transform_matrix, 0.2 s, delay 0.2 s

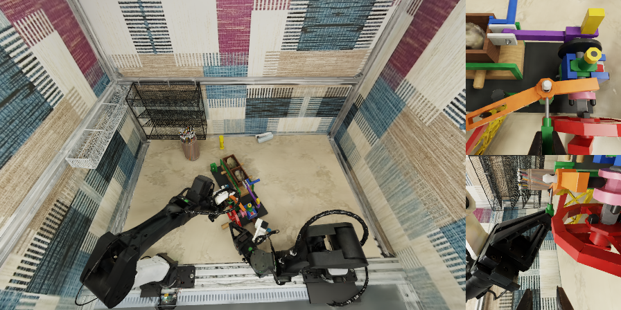R 145 58 124, 83 55 -10, -7 -8 -99, 22. L 244 82 118, 30 -63 -72, -90 -43 0, 9. Camera -111 61 889, 62 -2 -78, -3 -100 0
right matrix: 0.558 -0.067 0.827 0.145 -0.829 -0.082 0.553 0.058 0.031 -0.994 -0.101 0.124; gripper: 0.022
left matrix: 0.311 -0.903 0.297 0.244 -0.651 -0.431 -0.625 0.082 0.692 0.001 -0.721 0.118; gripper: 0.009

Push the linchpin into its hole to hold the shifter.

right matrix: 0.559 -0.067 0.826 0.145 -0.828 -0.082 0.554 0.058 0.031 -0.994 -0.102 0.124
left matrix: 0.311 -0.903 0.295 0.248 -0.651 -0.429 -0.626 0.076 0.693 0.003 -0.721 0.118; gripper: 0.000
